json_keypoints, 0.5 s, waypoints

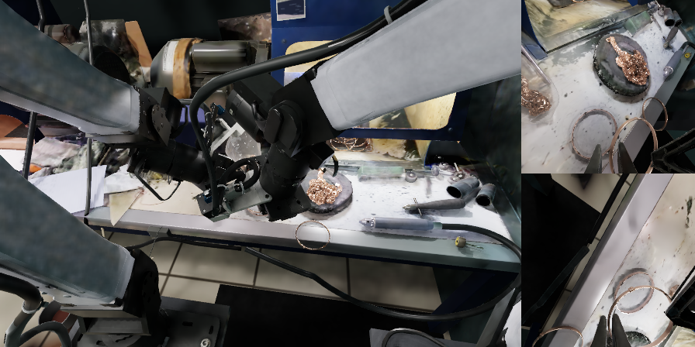R 202 72 63, 16 32 -93, 81 50 31, 3. L 254 115 67, 27 -73 -62, -62 -63 46, 12. Camera -77 -1 430, 69 18 -70, 17 -98 -9
{"right": {"points": [182.8, 33.1, 174.6, 192.9, 66.1, 59.1, 211.8, 77.7, 66.4]}, "left": {"points": [220.7, 202.8, 141.9, 243.7, 105.1, 74.3, 263.6, 125.1, 59.6]}}

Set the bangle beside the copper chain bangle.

{"right": {"points": [182.8, 33.1, 174.5, 193.8, 66.7, 59.3, 210.9, 77.1, 65.9]}, "left": {"points": [220.6, 202.9, 141.2, 247.0, 108.9, 70.8, 259.5, 121.4, 61.6]}}
